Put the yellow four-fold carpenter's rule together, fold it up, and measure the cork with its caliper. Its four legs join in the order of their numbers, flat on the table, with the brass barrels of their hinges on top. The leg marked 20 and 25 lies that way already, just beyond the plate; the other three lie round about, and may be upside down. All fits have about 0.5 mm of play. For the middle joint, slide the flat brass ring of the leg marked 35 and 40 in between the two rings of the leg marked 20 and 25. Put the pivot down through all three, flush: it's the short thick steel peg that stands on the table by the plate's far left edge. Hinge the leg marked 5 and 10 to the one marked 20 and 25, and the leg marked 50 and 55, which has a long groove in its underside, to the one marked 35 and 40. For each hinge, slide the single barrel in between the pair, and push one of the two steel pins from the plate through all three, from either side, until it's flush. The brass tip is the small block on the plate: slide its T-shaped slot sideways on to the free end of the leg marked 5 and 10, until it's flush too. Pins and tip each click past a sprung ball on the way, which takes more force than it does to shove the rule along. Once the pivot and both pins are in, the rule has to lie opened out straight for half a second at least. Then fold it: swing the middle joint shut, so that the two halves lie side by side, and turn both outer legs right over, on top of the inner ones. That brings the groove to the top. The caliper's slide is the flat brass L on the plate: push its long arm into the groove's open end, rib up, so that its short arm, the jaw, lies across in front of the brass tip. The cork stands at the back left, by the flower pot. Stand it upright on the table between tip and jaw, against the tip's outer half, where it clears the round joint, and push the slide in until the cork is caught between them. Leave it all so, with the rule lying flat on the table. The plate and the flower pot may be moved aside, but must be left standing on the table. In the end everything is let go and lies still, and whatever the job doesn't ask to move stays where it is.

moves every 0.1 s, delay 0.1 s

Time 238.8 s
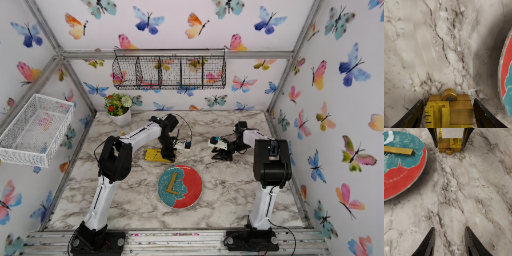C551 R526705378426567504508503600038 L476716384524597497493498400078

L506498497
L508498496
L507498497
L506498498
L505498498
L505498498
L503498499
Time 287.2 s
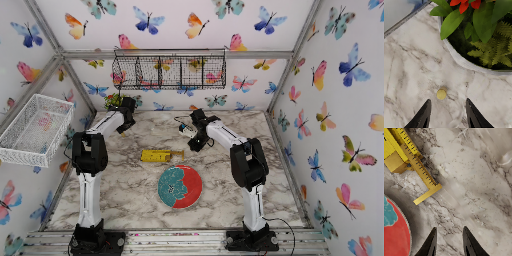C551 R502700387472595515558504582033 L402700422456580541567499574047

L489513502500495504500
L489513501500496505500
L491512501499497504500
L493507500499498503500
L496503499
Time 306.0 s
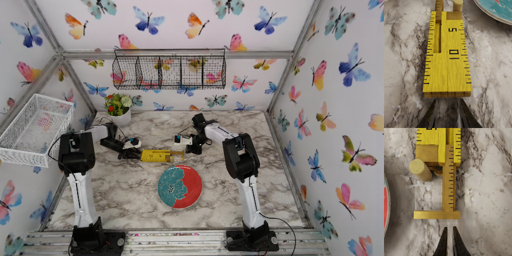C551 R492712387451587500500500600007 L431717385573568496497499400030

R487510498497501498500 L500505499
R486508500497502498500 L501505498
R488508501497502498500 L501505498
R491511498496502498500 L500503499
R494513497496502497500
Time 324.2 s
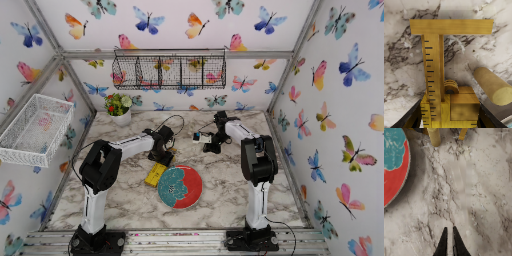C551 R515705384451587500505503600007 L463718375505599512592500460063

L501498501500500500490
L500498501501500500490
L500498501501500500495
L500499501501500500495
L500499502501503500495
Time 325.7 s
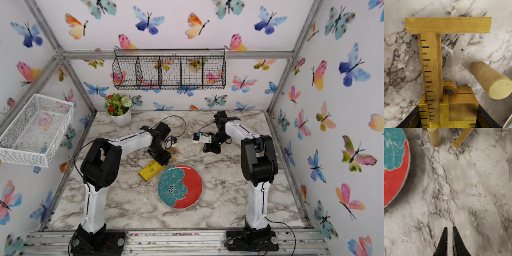C551 R515705384451587500505503600007 L462718378509599508569499428060

L505498511501525498500
L506498510501525498500
L507498510501525498500
L509498510501524498500
L510498510500524498500
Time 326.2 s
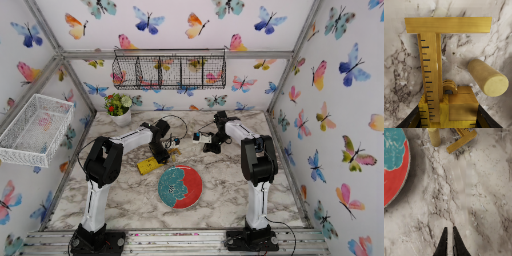C551 R515705384451587500505503600007 L462718381510599505546499411060

L511498509500525497500
L511499508500525497500
L512499506500525497500
L513499506500525497500
L514499505499524496500
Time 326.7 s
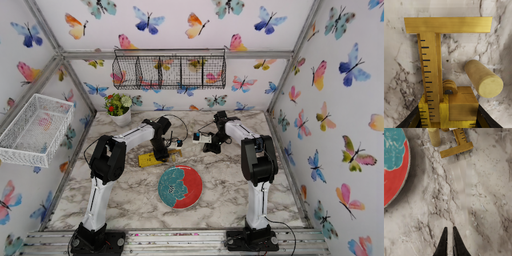C551 R515705384451587500505503600007 L464718384511599501519499402060

L514499504499524496500
L513499503499520496500
L513499501499517496500
L511499500499511496500
L511499500499507496500
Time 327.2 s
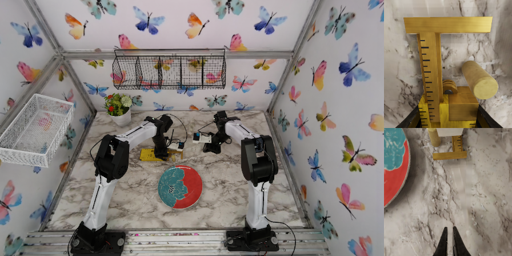C551 R515705384451587500505503600007 L465718386511599499498499400060

L510499500499505496500
L510499500499503496500
L510499500499503496500
L510499499499502496500
L508499500499501496500
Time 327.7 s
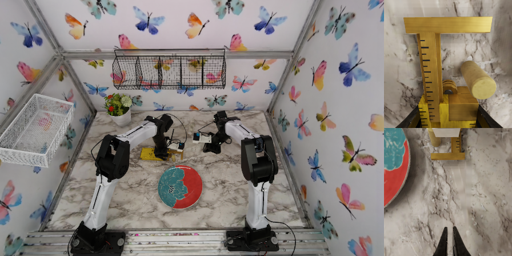C551 R515705384451587500505503600007 L466718386511599498495499400060

L507499500499500496500
L506499500499500496500
L505499499500500497500
L505499499
L505500499
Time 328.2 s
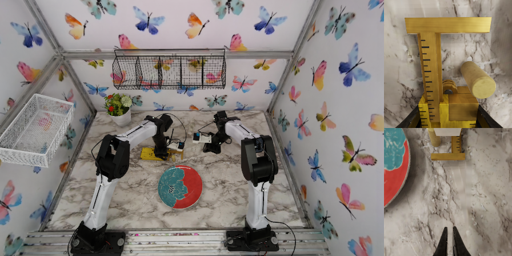C551 R515705384451587500505503600007 L466718386513599497495498400060

L503500499
L502500499
hold
hold
hold
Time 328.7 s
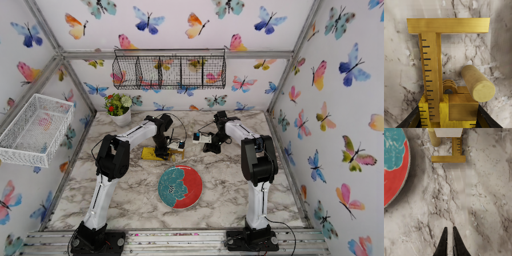C551 R516705384451587500505503600007 L467718386515599497495498400060

hold
hold
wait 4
L502500498
L504500497
L506500496
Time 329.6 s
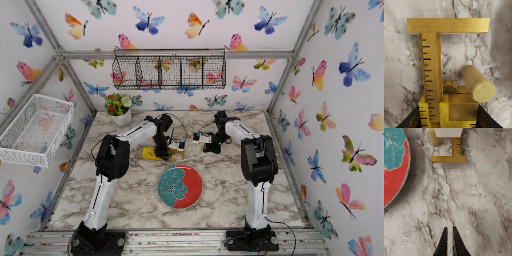C551 R516705384451587500505503600007 L468718386515599498495499400060

L506500496
L505500496
L505500496
L503500497
hold
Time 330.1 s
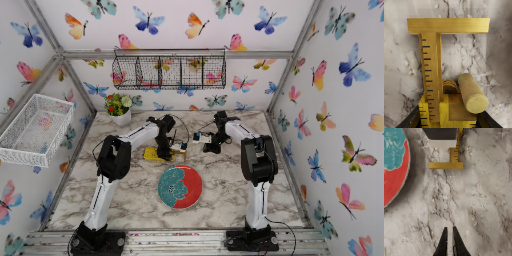C551 R516705384451587500505503600007 L470718385515599499493499400060

hold
hold
hold
hold
hold
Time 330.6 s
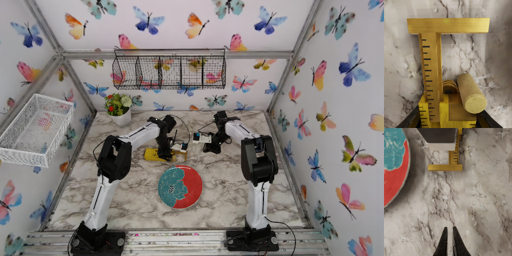C551 R516705384451587500505503600007 L471718385515599499494499400060

hold
hold
hold
hold
hold
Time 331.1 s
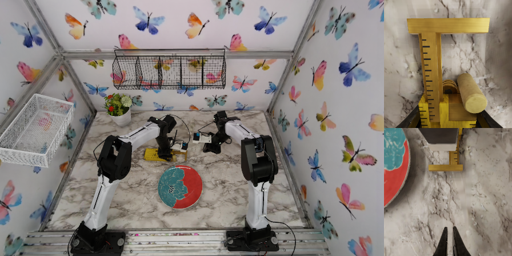C551 R516705384451587500505503600007 L471718385515599498495499400060

hold
L498500501500500500521
L498500501500500500521
L498501501500500501513
L497501501
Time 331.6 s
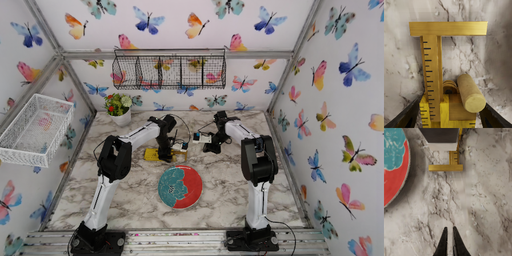C551 R516705384451587500505503600007 L471718385516599498494499400080

L497502501
L497503500
L496500500
L496496500
L495486500
L496477501
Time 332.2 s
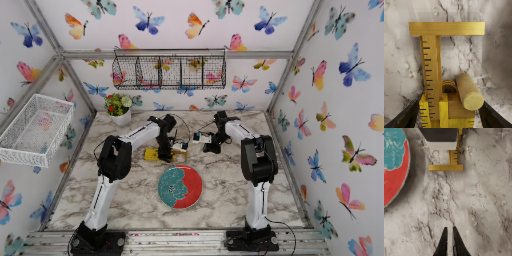C551 R516705384451587500505503600007 L471717384515599497494498400080

L495472501
L494469500
L484472499500501495500
L476473500500501490500
L458475501500500477495
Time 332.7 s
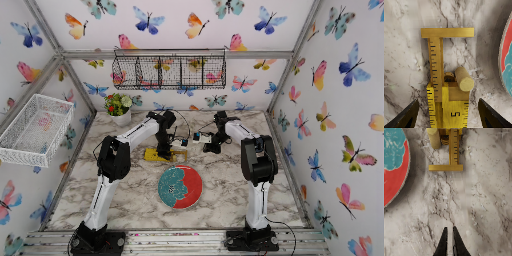C551 R516705384451587500505503600007 L469711384517598494494495400080

L448472505501499465495
L444472508503500456490
L446473513506502452490
L456483509507504458490
L464490503507506464490
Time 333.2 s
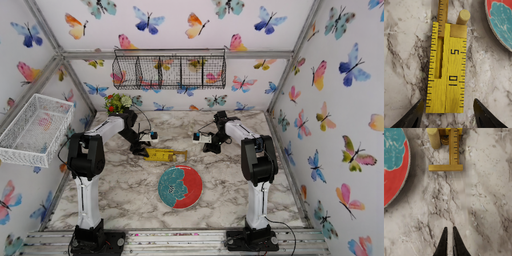C551 R516705384451587500505503600007 L439706387556582496502493400065

L477504498506507475490
L488516492502507484490
L498516492501506490490
L503511493501504493490
L504506493500503495490
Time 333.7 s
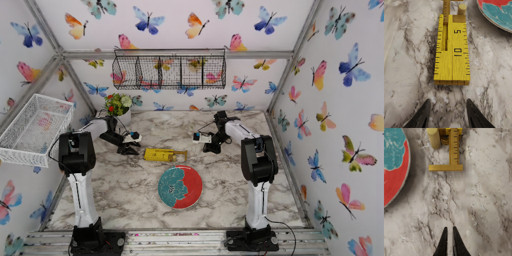C551 R516705384451587500505503600007 L431711388570571496496498400045

L504503494500502496490
L504502495500501496490
L504501495499501496493
L504501495499500497500
L504501495499500497500
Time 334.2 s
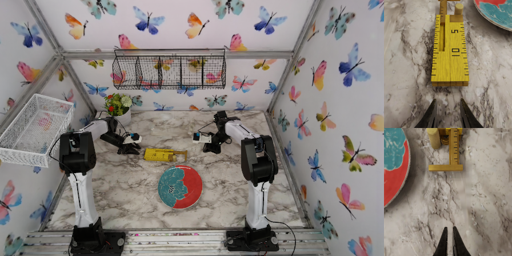C551 R516705384451587500505503600007 L431711388571570496495499400031

L503501496
L502499499
hold
hold
R494503501
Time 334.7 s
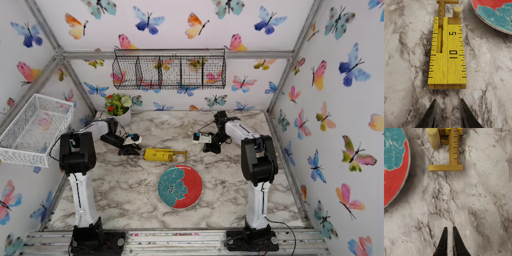C551 R516705384451587500505503600007 L432711387573568495495498400031

R489507501
R478515502
R468524503
R463530502
R464535502497500499500
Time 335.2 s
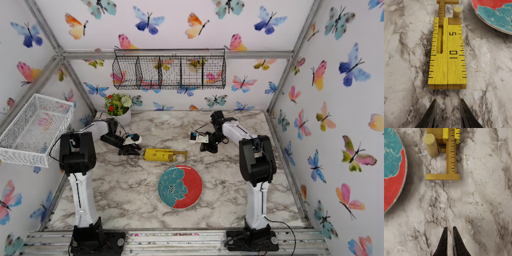C551 R508706385450587502504500600007 L432712387573568495495498400031

R473532503497502498500
R479526505498502498500
R485518506499502499500
R487514506
R491511506
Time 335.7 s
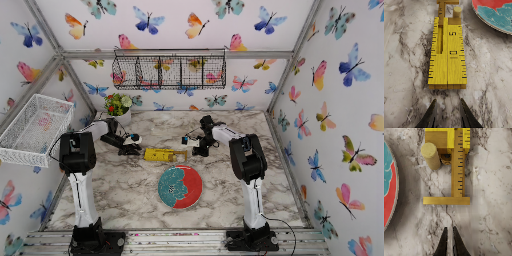C551 R501713385451587500504503600007 L432712387573568495495498400031

R493510505
R494510504
R495510504
R495510503
R495510503
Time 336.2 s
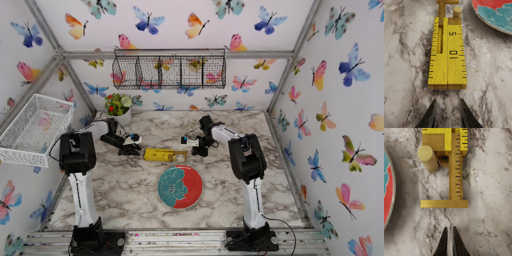C551 R500713385450587501505502600007 L432712387573568495495498400031

R496509502
R497506501
R499502501
R500499502
hold
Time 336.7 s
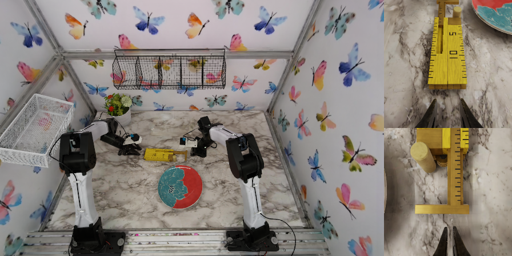C551 R499716386451587500505503600007 L432712387573568495495498400031

hold
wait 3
L500503500
L501505500
R498502499 L502510501
R496502500 L503513502
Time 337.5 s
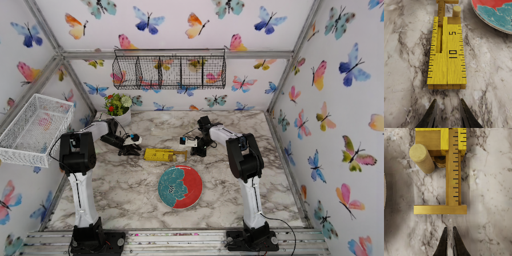C551 R499716386451587500505503600007 L432712386573568495495498400031

R495503500 L502514502
R495502500 L502513502
R494502500 L504513501
R493502501 L505514501
R492502502 L507516499
